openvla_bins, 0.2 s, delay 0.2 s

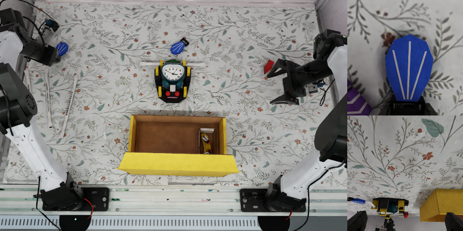R 315 -86 837, -53 26 81, -1 95 -31, 91. L -440 -214 964, 13 0 99, 91 40 -12, 31. Camera 867, 1 -31 -95

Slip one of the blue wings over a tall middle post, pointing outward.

128 128 128 128 128 128 255 143 126 110 121 125 110 58
